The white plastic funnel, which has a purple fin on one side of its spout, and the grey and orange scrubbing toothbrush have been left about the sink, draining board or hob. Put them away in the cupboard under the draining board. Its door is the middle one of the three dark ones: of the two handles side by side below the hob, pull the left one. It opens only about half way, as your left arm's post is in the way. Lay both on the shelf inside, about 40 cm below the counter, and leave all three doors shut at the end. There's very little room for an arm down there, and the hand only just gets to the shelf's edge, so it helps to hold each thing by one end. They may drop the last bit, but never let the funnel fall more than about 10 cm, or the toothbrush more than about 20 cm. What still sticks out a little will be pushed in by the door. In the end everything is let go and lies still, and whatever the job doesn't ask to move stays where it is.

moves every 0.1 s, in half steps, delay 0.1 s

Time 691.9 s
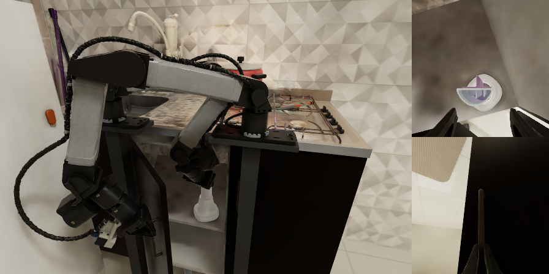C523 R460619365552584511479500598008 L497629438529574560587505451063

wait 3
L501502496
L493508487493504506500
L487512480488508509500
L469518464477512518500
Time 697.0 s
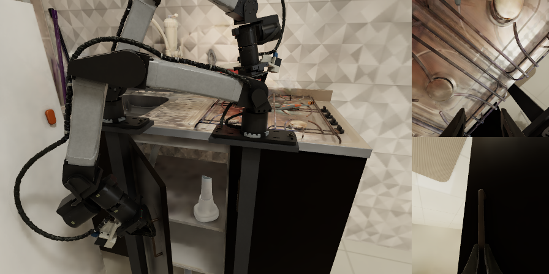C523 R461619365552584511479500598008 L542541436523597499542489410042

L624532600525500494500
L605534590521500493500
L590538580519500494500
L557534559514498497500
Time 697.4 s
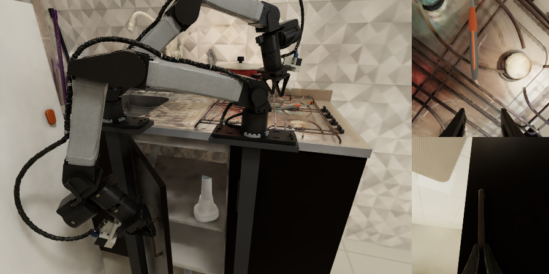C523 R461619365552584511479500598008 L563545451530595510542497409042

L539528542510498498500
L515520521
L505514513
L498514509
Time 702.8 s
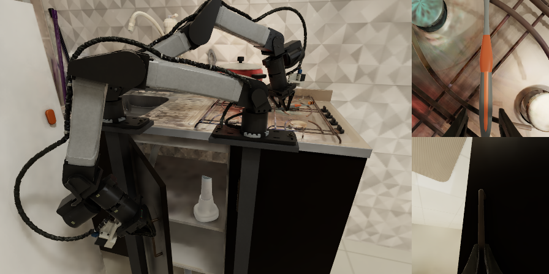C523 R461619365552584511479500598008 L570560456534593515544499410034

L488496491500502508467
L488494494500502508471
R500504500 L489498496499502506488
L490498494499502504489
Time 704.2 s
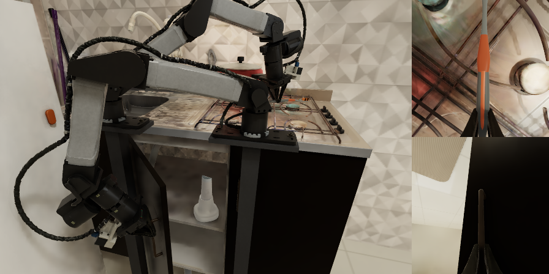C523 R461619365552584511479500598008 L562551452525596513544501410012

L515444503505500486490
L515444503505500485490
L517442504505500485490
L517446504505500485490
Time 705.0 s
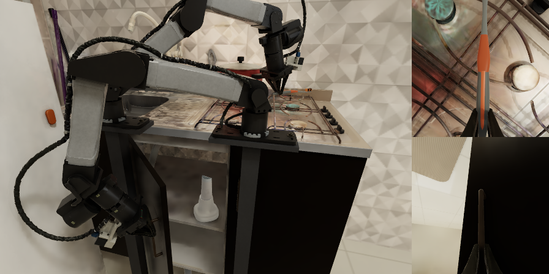C523 R461619365552584511479500598008 L563544452530594514543500410012

L505500503
R500504500 L503504503
L500506502
L500506502
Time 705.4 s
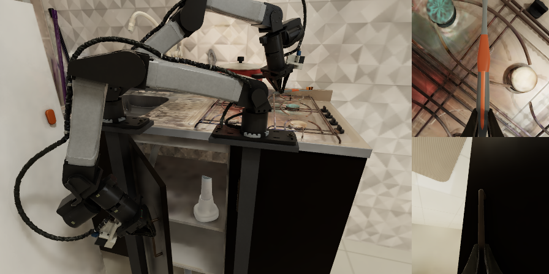C523 R461619365552584511479500598008 L564543453531594515543500410012

L499506502
L498508500
L496512499
L496512499
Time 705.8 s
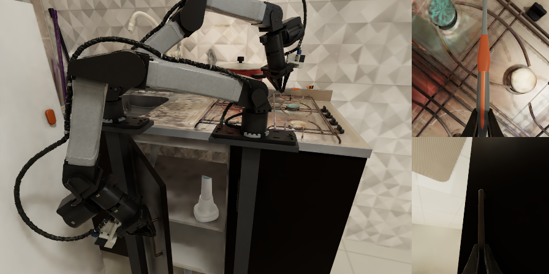C523 R461619365552584511479500598008 L564543453531594515543500410012

L496512499
L496512499
L496512499
L496510499
L496512499
R500504500 L498510499
L498510499
L498508499
L498508499
L498508499
L498506500
L498504500
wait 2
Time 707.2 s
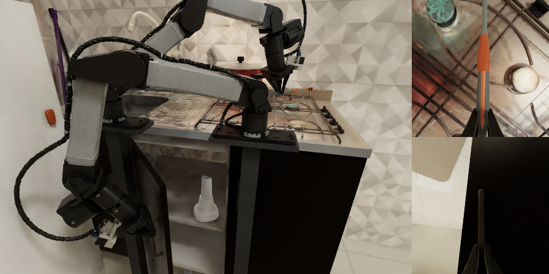C523 R461619365552584511479500598008 L564544453531594515543500410012

hold
L483492496499510504490
L467488491498522509490
L428470484498538517490
L401438480498550519490
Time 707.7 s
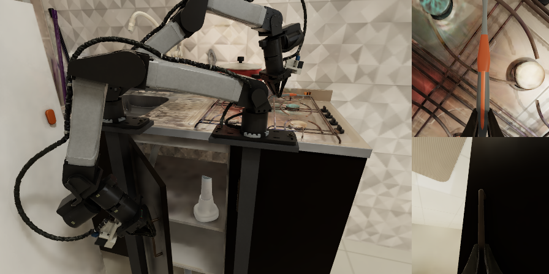C523 R461619365552584511479500598008 L559549451524596512537503407012

L369400477496560517490
L353378479495566514490
L338384476493568514490
L331402470491570516490
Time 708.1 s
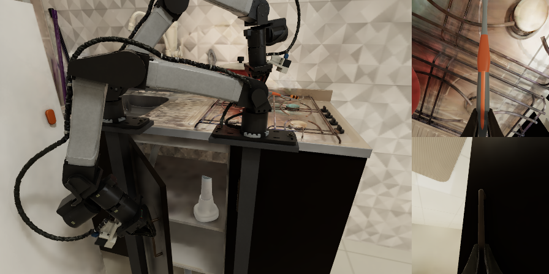C523 R461619365552584511479500598008 L537537448514599505511504401012

L327424462490570519490
L325434461490570521490
L328444458490568519490
L330450459490568519490
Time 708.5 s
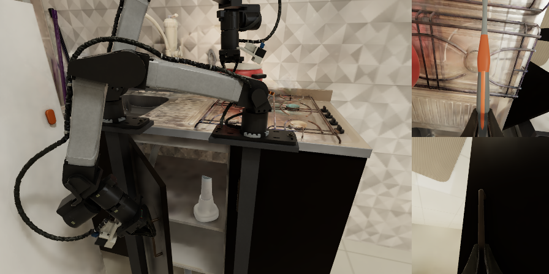C523 R461619365552584511479500598008 L510529444502600499480500402012

L339468460491566516490
L343484463494566518490
L359510461496562517490
L376526461497560515490
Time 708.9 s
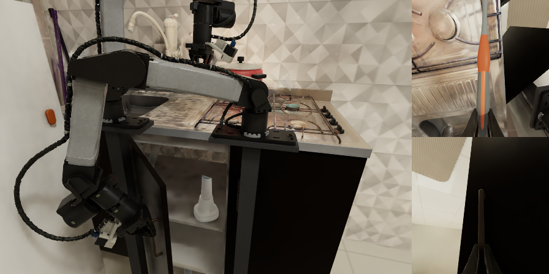C523 R461619365552584511479500598008 L486528438492600497453493412012

L406548458498554509490
L433562458499550502490
L469572454499544496490
L494576446498540490490
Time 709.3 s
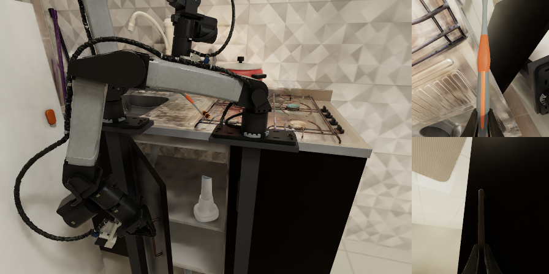C523 R461619365552584511479500598008 L471539430482598497434486426012

L516574445496534484490
L528570444495528481490
L538562444493524479490
L542560441489520480490
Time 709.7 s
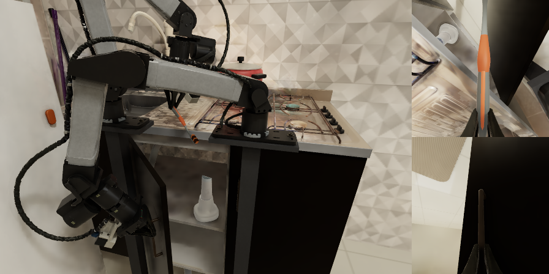C523 R461619365552584511479500598008 L471552422485599500421488440012

R500504500 L540560441487516480490
L538560442487512480490
L540558443487512478490
L543556445486512476490
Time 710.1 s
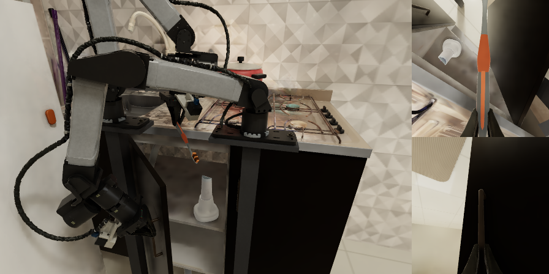C523 R461619365552584511479500598008 L475563414490599499415491449012

L544558449486512475490
L544558451485512473490
L545560455487514472490
L547560456487516470490
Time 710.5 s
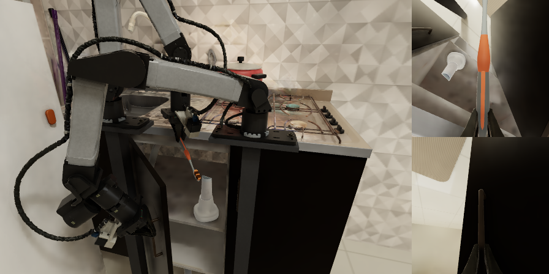C523 R461619365552584511479500598008 L477574408497600497410496456012

L545560463490516467490
L542560470492516467490
L537560481497516470490
L537560491501518471490
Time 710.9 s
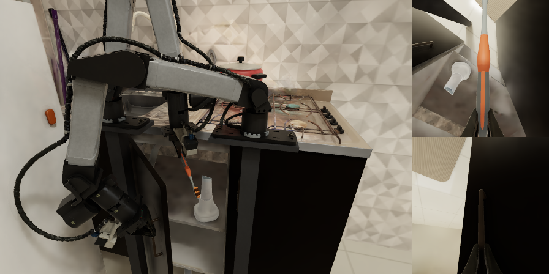C523 R461619365552584511479500598008 L478585405504600496407502462012

L528560506509518477490
L521560518516518482490
L513558530524516488490
L507558537527516494490
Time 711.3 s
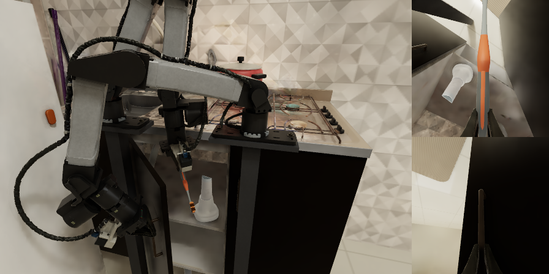C523 R461619365552584511479500598008 L476597407507600502405507469012

L505556546533516499490
L506554552535516502490
L508552560540516503490
L505550567544516504490
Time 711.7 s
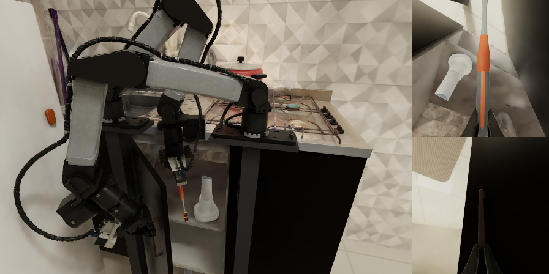C523 R461619365552584511479500598008 L475607414504598519403509476012

L501548576549516507490
L501544584554518510490
L507536593558518509490
R500504500 L509530599561518508490
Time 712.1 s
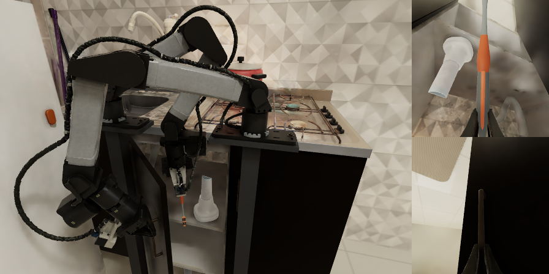C523 R461619365552584511479500598008 L474617424502591541401508486012

L508522603564516510490
L508514603566516511490
L512506598566514511490
L515498593564512512490
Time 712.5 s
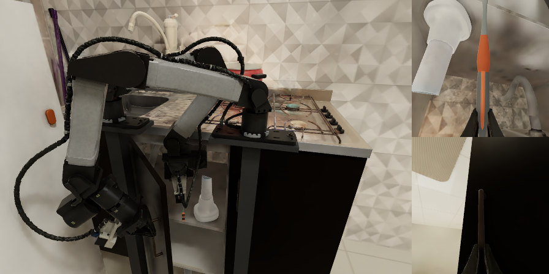C523 R461619365552584511479500598008 L474623438502575566400507495012

L516494578556508512490
R500504500 L513492565547504509490
L510494545533502509490
L505496530522500507490
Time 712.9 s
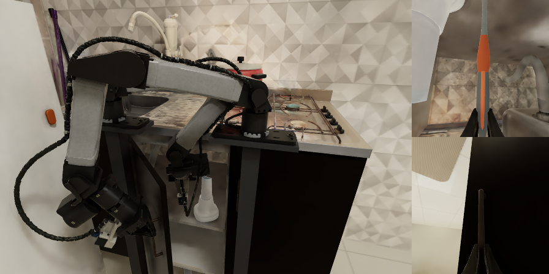C523 R461619365552584512479500598008 L476625448501558581400505499012

L500494518514500507490
L497494513510500506490
L494494510505500505490
L494494510505500505490
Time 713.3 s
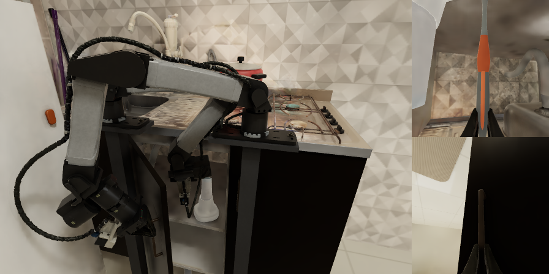C523 R461619365552584512479500598008 L477625449502555583400504499012

L494494508503498505490
L494496508503498505490
L493496506503498505490
L497496503
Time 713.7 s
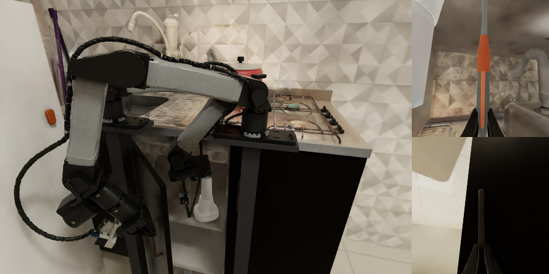C523 R461619365552584512479500598008 L477624450501554584400504499012

L498498500
hold
hold
hold
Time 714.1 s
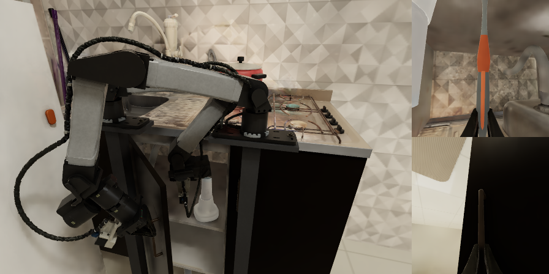C523 R461619365552584512479500598008 L476624450500553585400502498012

hold
hold
hold
L502500501500500498521
L502500501500500498521
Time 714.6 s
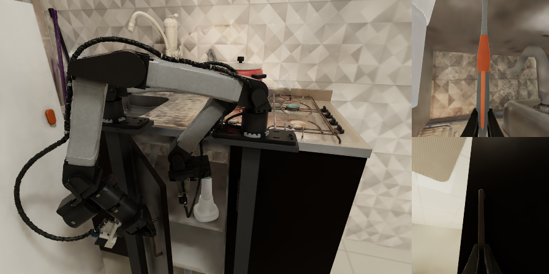C523 R461619365552584512479500598008 L476624450499553585400501498015

L504500501500500498518
L504500499
R500504500
hold
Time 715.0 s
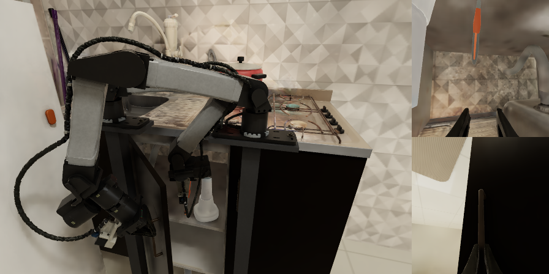C523 R461619365552584512479500598008 L476624450499553585400501498033

hold
hold
hold
R500504500
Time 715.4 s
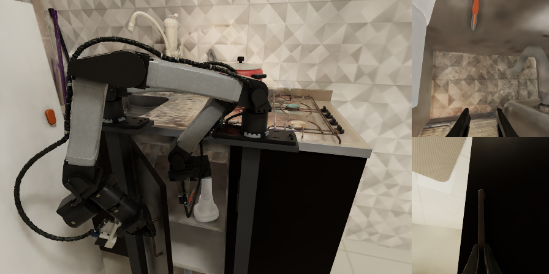C523 R461619365552584512479500598008 L476624450499553585400501498033

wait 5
L496504491491500498500
L492510481483498496500
R500504500 L482514459466494494500
L474514442453492492500
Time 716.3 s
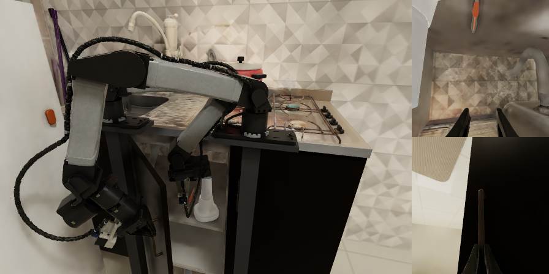C523 R461619365552584512479500598008 L475625449499558582400503497033

L471506420441488493500
L466502407434486497500
R500504500 L470492396432484497500
R500504500 L475486391430484498500
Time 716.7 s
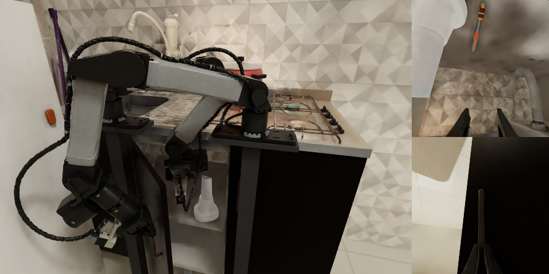C523 R461619365552584512479500598008 L473623438500577564400506492033

R500504500 L480476390432484497500
L483466391434484497500
L486458396438484498500
L489452400442486497500
